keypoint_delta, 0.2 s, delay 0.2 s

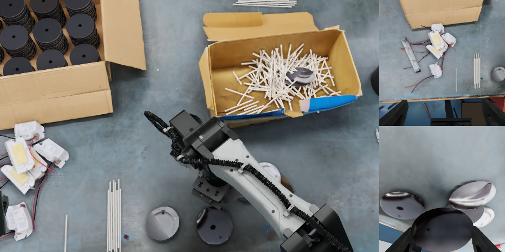R 75 1000 217, 19 98 -9, 54 -3 84, 71. L -347 760 135, -1 90 44, 100 -2 5, 94. Camera 1071, 0 94 33, 100 0 0

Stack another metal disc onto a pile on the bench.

R501522418481503553437508483 L500500500
